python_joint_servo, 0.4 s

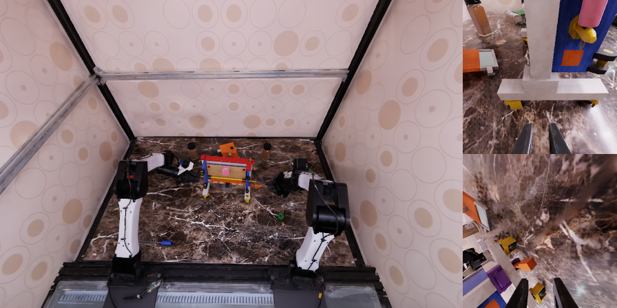R joints -6 106 59 -24 -40 43, 379 -238 45, 32 61 -73, -56 -50 -67, 25. L joints -4 142 101 -59 70 100, 422 124 42, -10 -93 -34, -99 11 0, 20. Camera -121 -72 885, 64 2 -77, 2 -100 -1
right.servo_j([-0.110, 1.854, 1.031, -0.421, -0.693, 0.745])
right.gripper.move(0.025)
left.servo_j([-0.068, 2.478, 1.771, -1.025, 1.216, 1.742])
left.gripper.move(0.020)

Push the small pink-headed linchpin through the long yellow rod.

right.servo_j([-0.140, 1.915, 0.991, -0.295, -0.772, 0.541])
right.gripper.move(0.023)
left.servo_j([-0.068, 2.478, 1.771, -1.027, 1.216, 1.743])
left.gripper.move(0.019)
